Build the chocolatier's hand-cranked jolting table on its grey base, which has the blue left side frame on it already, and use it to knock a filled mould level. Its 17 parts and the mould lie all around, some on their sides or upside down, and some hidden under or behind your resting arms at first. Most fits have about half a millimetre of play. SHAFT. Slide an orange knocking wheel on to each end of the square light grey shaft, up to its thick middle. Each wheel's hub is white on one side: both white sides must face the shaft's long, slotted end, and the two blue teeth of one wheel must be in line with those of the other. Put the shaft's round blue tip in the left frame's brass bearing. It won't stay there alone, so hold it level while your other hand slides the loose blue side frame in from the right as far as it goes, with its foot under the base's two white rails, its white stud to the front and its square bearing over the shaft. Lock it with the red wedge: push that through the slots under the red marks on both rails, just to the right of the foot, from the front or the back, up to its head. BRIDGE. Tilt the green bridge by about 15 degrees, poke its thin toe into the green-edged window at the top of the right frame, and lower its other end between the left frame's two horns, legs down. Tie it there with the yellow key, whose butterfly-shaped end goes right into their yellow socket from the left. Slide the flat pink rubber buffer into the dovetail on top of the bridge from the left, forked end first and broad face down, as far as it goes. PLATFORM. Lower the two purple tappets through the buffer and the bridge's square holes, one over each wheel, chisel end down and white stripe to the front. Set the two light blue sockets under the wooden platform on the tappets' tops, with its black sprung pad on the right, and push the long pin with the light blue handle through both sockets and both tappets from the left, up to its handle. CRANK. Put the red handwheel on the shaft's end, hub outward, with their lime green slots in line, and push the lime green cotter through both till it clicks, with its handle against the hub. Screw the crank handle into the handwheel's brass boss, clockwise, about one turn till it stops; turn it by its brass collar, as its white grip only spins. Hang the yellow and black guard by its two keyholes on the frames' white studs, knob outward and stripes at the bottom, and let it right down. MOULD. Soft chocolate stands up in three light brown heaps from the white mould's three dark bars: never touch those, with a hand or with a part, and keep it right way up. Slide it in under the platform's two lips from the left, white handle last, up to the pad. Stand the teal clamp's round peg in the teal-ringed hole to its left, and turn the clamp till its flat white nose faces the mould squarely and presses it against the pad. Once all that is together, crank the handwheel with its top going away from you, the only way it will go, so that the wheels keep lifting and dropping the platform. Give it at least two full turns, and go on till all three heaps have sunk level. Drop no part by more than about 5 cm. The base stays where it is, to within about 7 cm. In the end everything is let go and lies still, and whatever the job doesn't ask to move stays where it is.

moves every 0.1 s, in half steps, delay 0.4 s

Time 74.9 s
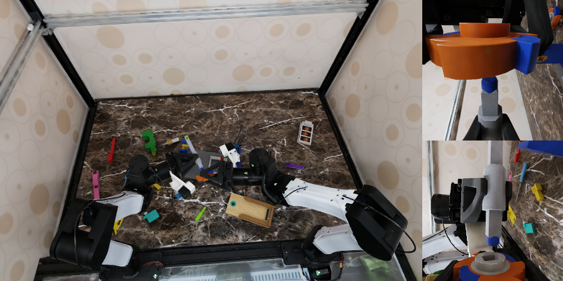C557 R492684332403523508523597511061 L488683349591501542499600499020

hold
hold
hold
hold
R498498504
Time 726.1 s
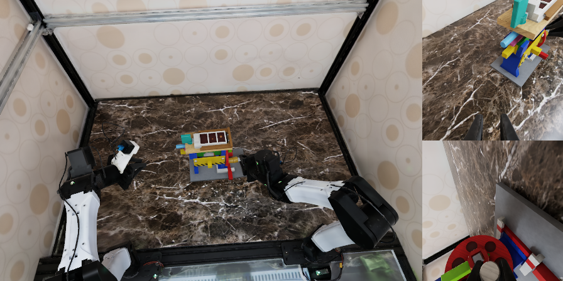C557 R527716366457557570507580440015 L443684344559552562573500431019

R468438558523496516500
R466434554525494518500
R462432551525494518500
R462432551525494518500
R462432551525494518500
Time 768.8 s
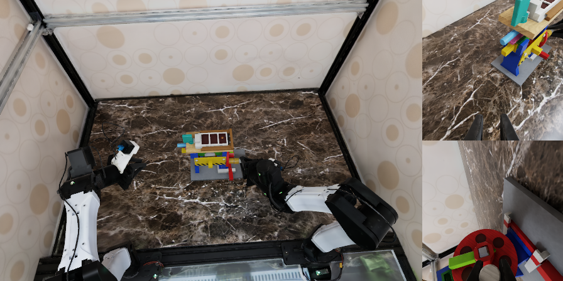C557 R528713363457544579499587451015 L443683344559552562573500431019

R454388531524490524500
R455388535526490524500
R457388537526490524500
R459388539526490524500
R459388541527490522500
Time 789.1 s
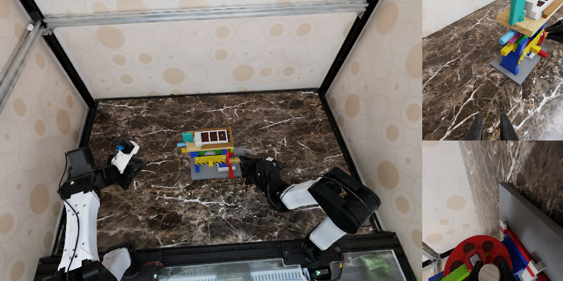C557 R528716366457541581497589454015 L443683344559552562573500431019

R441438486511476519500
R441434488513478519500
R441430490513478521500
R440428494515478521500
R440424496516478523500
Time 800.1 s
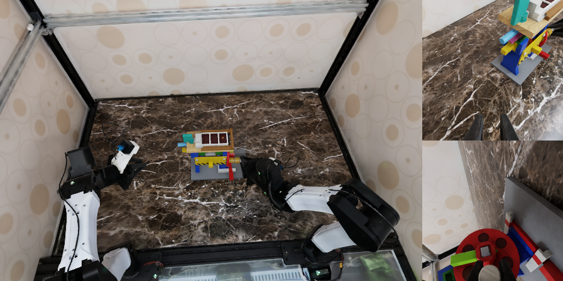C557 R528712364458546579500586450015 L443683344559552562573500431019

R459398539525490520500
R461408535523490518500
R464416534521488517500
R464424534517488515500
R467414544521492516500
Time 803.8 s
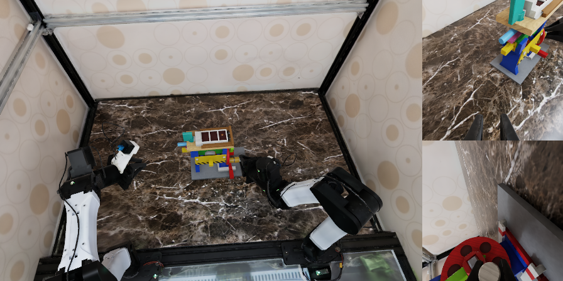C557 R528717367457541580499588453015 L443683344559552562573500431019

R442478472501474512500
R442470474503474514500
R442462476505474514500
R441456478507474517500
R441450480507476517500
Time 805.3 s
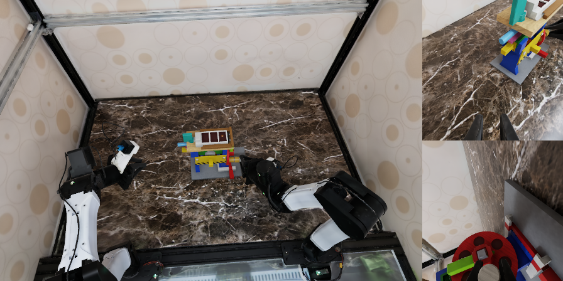C557 R528713365458540582497589455015 L443683344559552562573500431019

R446434492511480519500
R453452487505480512500
R459470483499480508500
R465490478494480502500
R472508474490480497500
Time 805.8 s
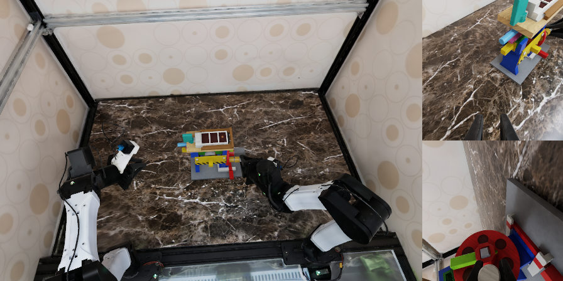C557 R528712365458541581497589454015 L443683344559552562573500431019

R470508476492480499500
R469504480494482500500
R469502480494482502500
R469502480494482502500
R469502480494482502500
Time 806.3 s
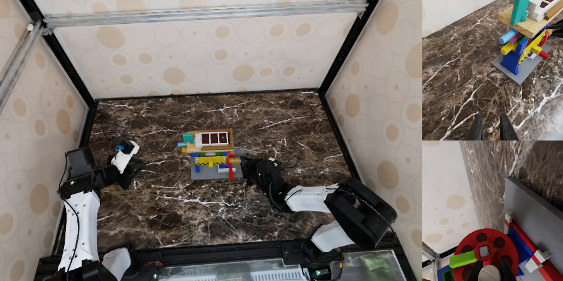C557 R528713363458544579499587451015 L443683344559552562573500431019

R469502482494482502500
R469502482494482502500
R469502482494482502500
R465480490502482506500
R458458497507484511500
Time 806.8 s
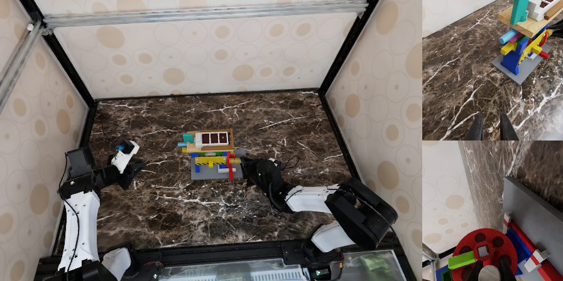C557 R528713363458544579499587451015 L443683344559552562573500431019

R451428509517484519500
R446400520526486526500
R448398524526488526500
R450394527526488526500
R452392529524488524500
R454388531524488524500
R455388535526490524500
R455388537526490524500
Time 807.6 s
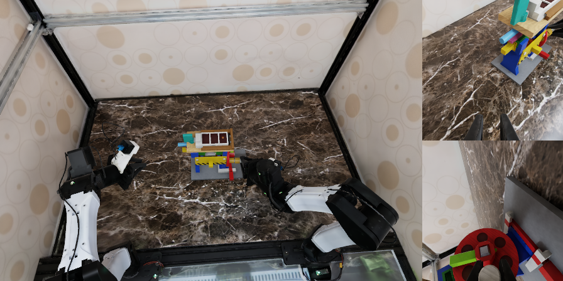C557 R528712363458544579499587451015 L443683344559552562573500431019

R457390539526490524500
R459390541527490522500
R459400537523488520500
R462410533521488517500
R462416533519488517500
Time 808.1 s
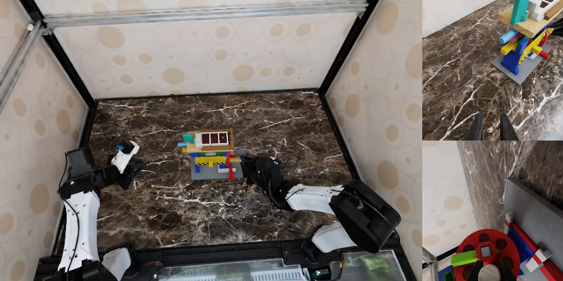C557 R528712364459547578501586448015 L443683344559552562573500431019

R464422534519488515500
R467414544523492516500
R468406554527496518500
R470412556525496516500
R470420556523496516500
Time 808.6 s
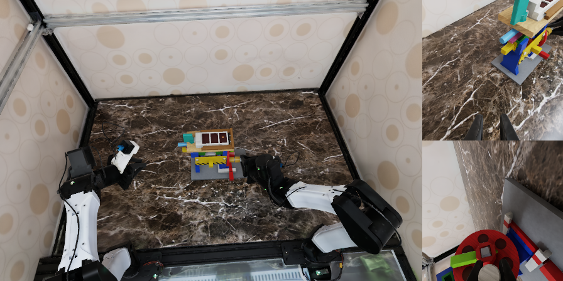C557 R528712364458550576502584446015 L443683344559552562573500431019

R472426556521496514500
R474430558521496514500
R476436556521496514500
R476442558519498511500
R476448558519498509500
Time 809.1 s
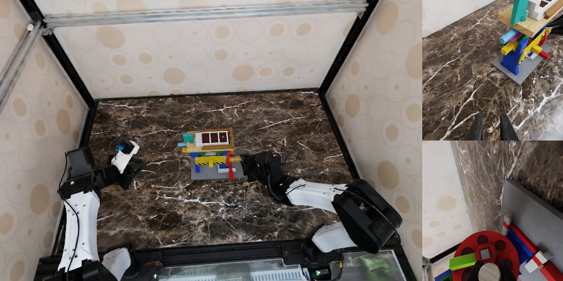C557 R528712365458552574504583444015 L443683344559552562573500431019

R476448560519498509500
R476436560523498514500
R474432560525498514500
R472436560523496514500
R468436560525494514500
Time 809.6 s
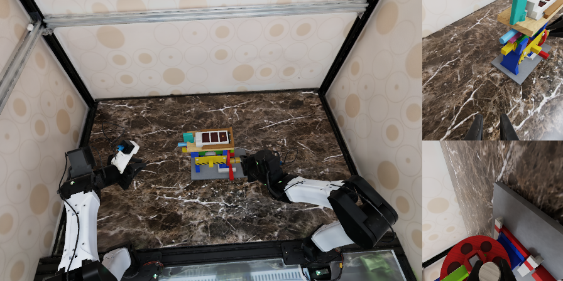C557 R528717366458557570507579439015 L443683344559552562573500431019

R464434558525494516500
R460430555527492516500
R458428553527492518500
R458428553527492518500
R458428551527492518500
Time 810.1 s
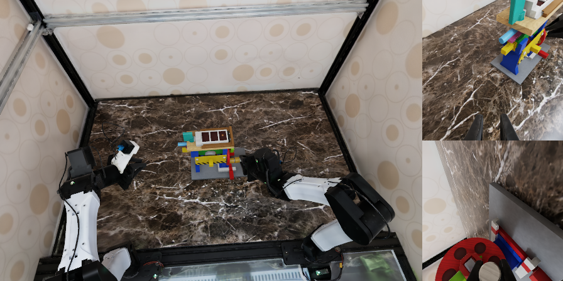C557 R528717367457558569507579439015 L443683344559552562573500431019

R460428551527492516500
R460428551527492516500
R460428551527492516500
R460428551527492518500
R460428551527494518500
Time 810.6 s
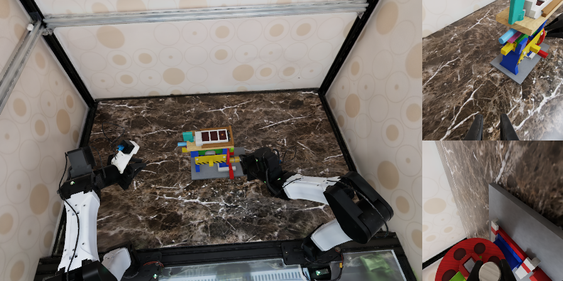C557 R528717367457558569507579439015 L443683344559552562573500431019

R460428551527494518500
R459482509527492518500
R456536469527488520500
R456530469525488520500
R456520471513486515500
R454514471497480508500
R454514469492478505500
R450504468493476508500
R446494468497474510500
R444482468499474512500
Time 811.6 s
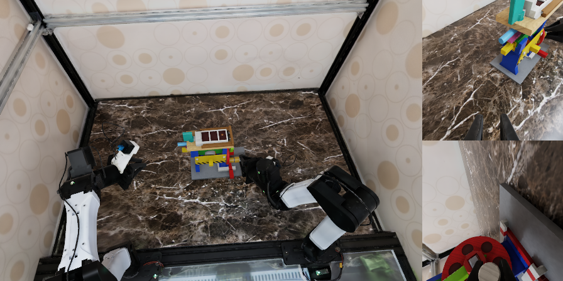C557 R528717367457541581498589454015 L443683344559552562573500431019

R442474470501474514500
R442468474503474514500
R441460478505474514500
R441454480507474517500
R441448482509476517500
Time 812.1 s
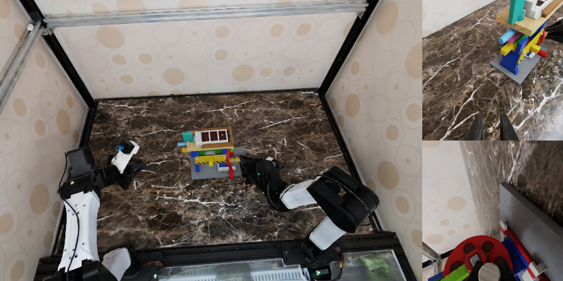C557 R528717367457540581497589454015 L443683344559552562573500431019

R441444484511476519500
R441440486511476519500
R441438488513476519500
R441432490513478521500
R440428492515478521500
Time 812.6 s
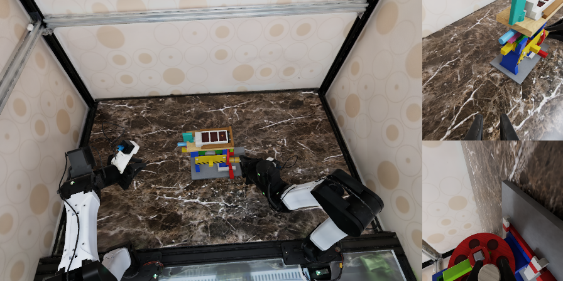C557 R528715366458540581496589455015 L443683344559552562573500431019

R440424494515478521500
R440422494515478521500
R440420496515480521500
R444428494513480519500
R448434492511480519500
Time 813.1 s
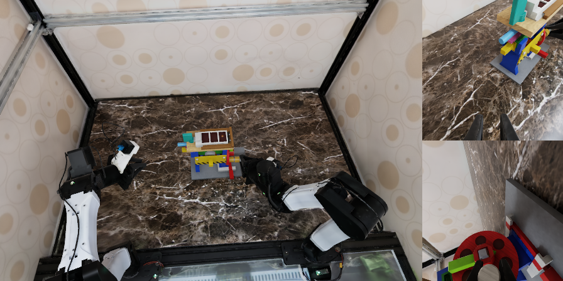C557 R528713365458540581497589455015 L443683344559552562573500431019

R455454487505480512500
R459470481499480508500
R465490478496480504500
R472508474490480497500
R472508476492482499500
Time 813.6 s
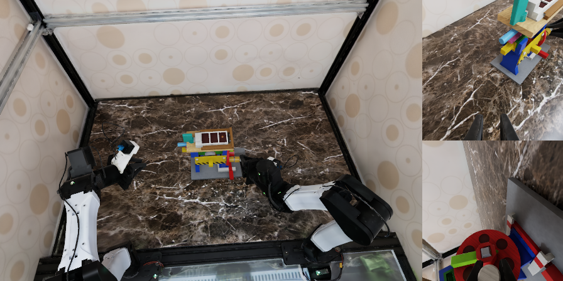C557 R528712365458541581498588453015 L443683344559552562573500431019

R471504478492482499500
R471502480494482502500
R469502482494482502500
R469502482496482502500
R469502482496482502500
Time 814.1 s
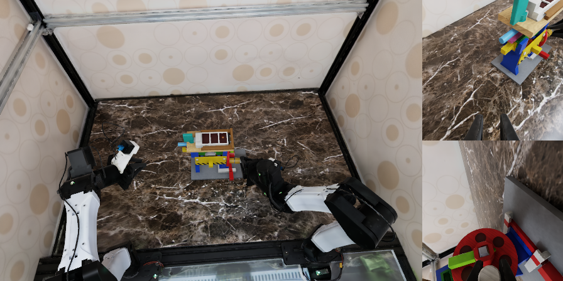C557 R528713363458544579499587451015 L443683344559552562573500431019

R469502482496482502500
R469502482496482502500
R465480492502484506500
R458456499507484513500
R453428511517486519500
R446398522526488526500
R448396524526488526500
R450394527526488526500
R452392529524488524500
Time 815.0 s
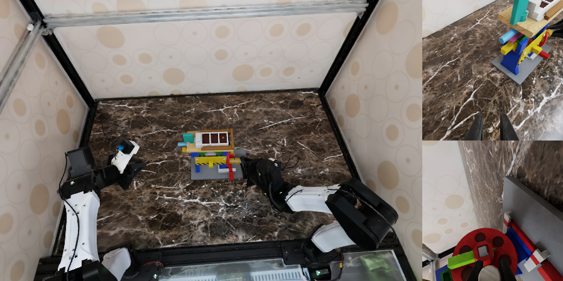C557 R528713363458544579499587451015 L443683344559552562573500431019

R454388531524490524500
R455388535526490524500
R457388537526490524500
R459388539526490524500
R459390541526490524500
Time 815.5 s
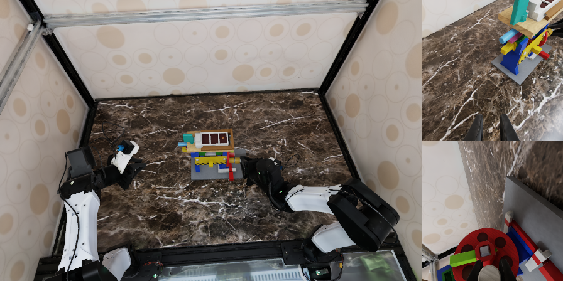C557 R528712363458546579500586450015 L443683344559552562573500431019

R459400537525490520500
R461410535521490517500
R463416536519488517500
R463422536519488515500
R467414544523492518500
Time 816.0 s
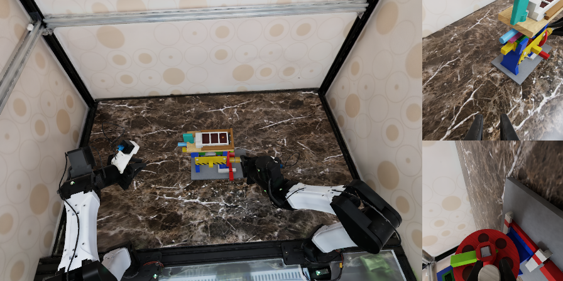C557 R528712364459548577501585447015 L443683344559552562573500431019

R468406554527496518500
R470412556525496516500
R472418556523496516500
R472426556521496514500
R474430558521498514500
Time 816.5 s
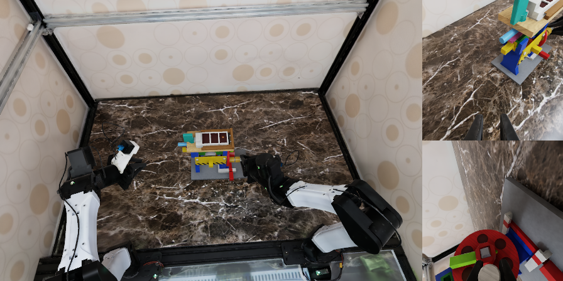C557 R528712365458551575503584445015 L443683344559552562573500431019

R476436558521498512500
R476442558519498511500
R478446559519498509500
R478448561519498509500
R478440561523498512500
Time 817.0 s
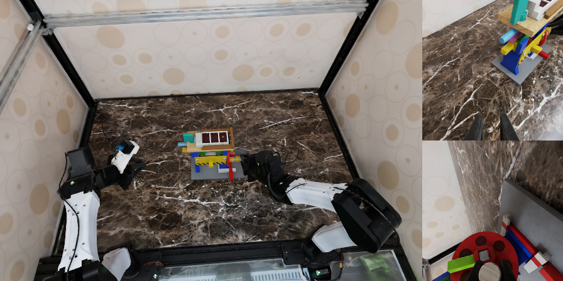C557 R528713366458554573505581442015 L443683344559552562573500431019

R474434560525498514500
R472436562525496514500
R468436560525496514500
R464434558525494516500
R462430555527492516500
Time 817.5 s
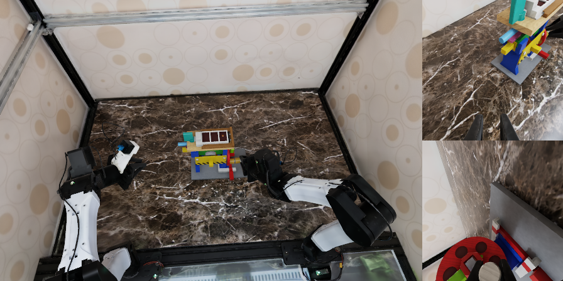C557 R528717366458558570507579439015 L443683344559552562573500431019

R458428555527490518500
R460426553527492518500
R460428551527492516500
R460428551527492516500
R460428551527492516500
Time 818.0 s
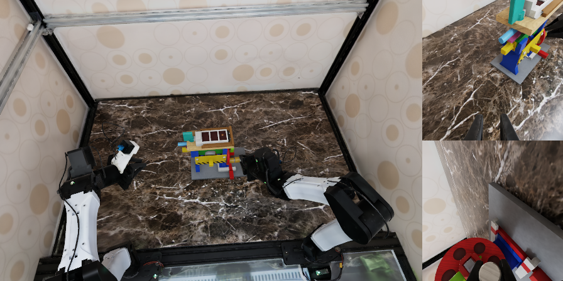C557 R528717367457558569507579438015 L443683344559552562573500431019

R460426551527492516500
R460428549527494516500
R460428551527494516500
R460428549527494516500
R457482509527490518500
R454536469527488520500
R456528471527488520500
R456520473513486515500
R456514471499480508500
R456514469494478506500
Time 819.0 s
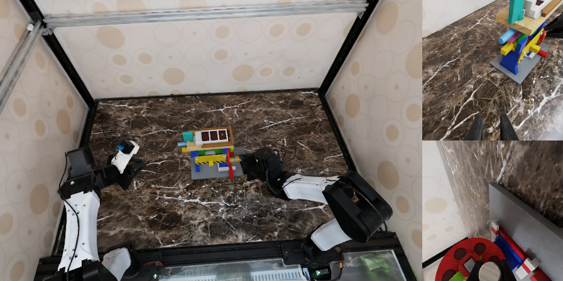C557 R528717367456551574504583445015 L443683344559552562573500431019

R452504469495476508500
R448494468497476508500
R446484470499474510500
R444474472501474512500
R442468476503474514500
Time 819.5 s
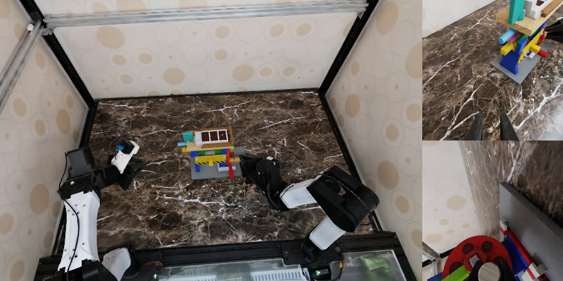C557 R528717367457540581497589454015 L443683344559552562573500431019

R441460478505476514500
R441456480507476515500
R441448482509476517500
R441446484511476517500
R441442486511476517500
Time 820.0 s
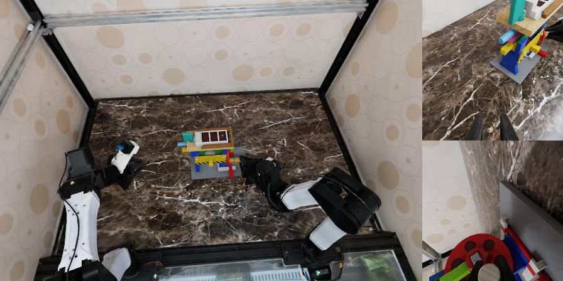C557 R528716366457540581496589454015 L443683344559552562573500431019

R441438488513476519500
R441434490513476519500
R440430492515478519500
R440424494515478521500
R440422494515478521500
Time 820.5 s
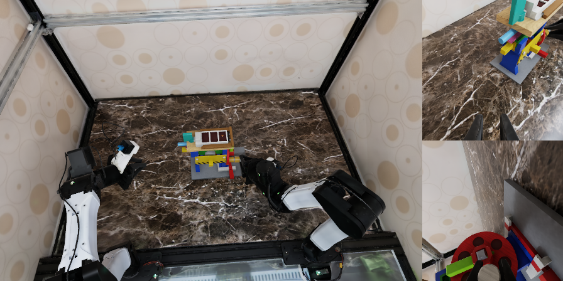C557 R528714366458539582496589455015 L443683344559552562573500431019

R440420496515478521500
R444428494513480519500
R448436492511480517500
R455454487505480512500
R461472481500480506500
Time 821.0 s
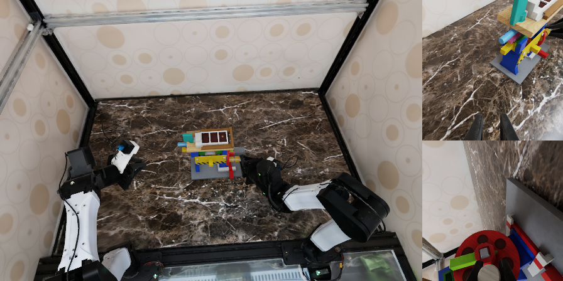C557 R528713365458540581496589454015 L443683344559552562573500431019

R465490478496480502500
R472510474490480497500
R472508476492482499500
R471506478492482499500
R471502480494482500500
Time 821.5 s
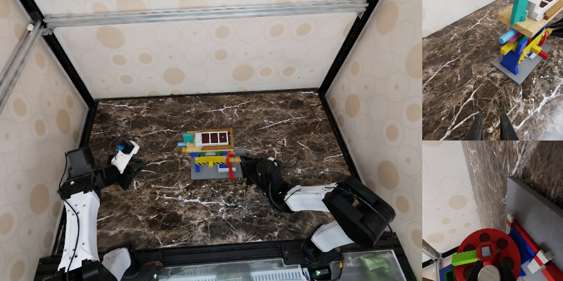C557 R528712364458543580498588452015 L443683344559552562573500431019

R469502482494482502500
R469502482496482502500
R469502484496482502500
R469502484496482502500
R469502484496482502500
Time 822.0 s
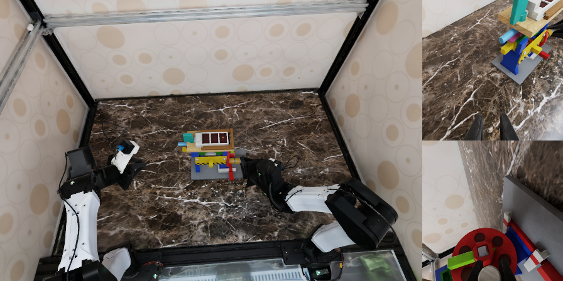C557 R528713363457544579499587451015 L443683344559552562573500431019

R465480490502484506500
R460458497507484511500
R453430511517486519500
R446400522526486526500
R448398524526488526500
R450392527526488526500
R452390529524488524500
R454388533526490524500
R455388535526490524500
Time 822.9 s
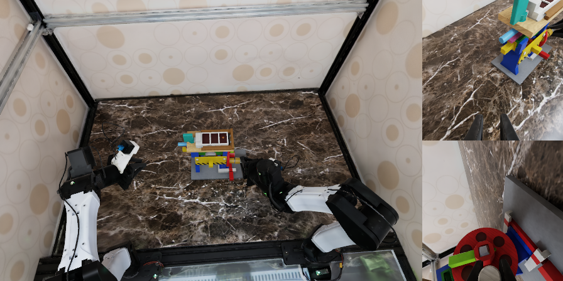C557 R528712363458544579499587451015 L443683344559552562573500431019

R457388537526490524500
R459388539526490524500
R459388541527490522500
R459398539525490520500
R461408535523490518500
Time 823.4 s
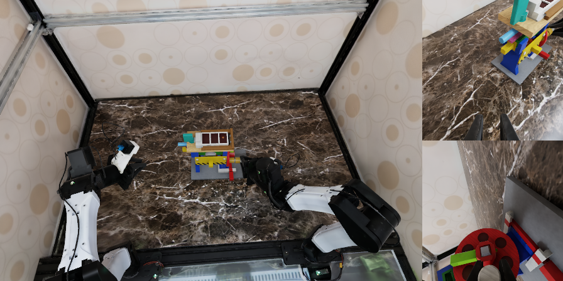C557 R528712364459547578500586449015 L443683344559552562573500431019

R463416536521488517500
R464422534517488515500
R467414544521492516500
R468406554525496518500
R470412556525496516500
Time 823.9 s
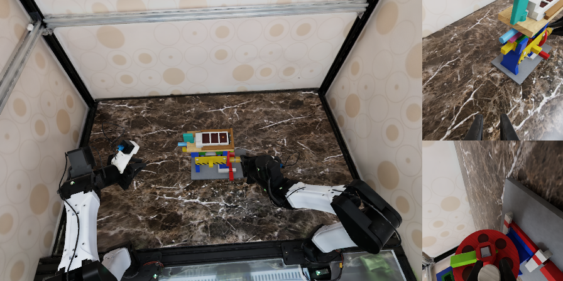C557 R528712364459549577502585447015 L443683344559552562573500431019

R472418556523496516500
R472424556523496516500
R474430558523498514500
R476436558521498514500
R476442560519498511500
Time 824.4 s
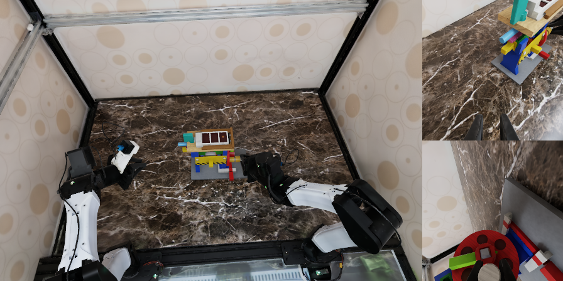C557 R528712365458552574504583444015 L443683344559552562573500431019

R478444561519498511500
R478446561519498509500
R478434561523498512500
R474432560525498514500
R472436562525496514500
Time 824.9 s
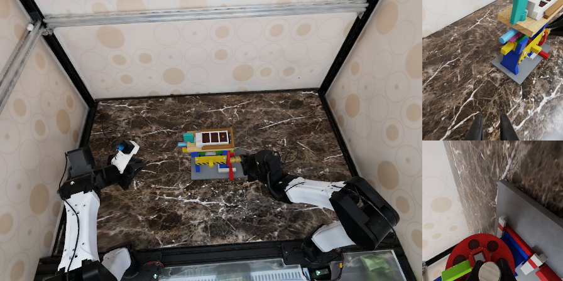C557 R528716366458557571507580440015 L443683344559552562573500431019

R468436562525496514500
R464434560525494516500
R462430555527492516500
R458428553529492518500
R460428553529492518500
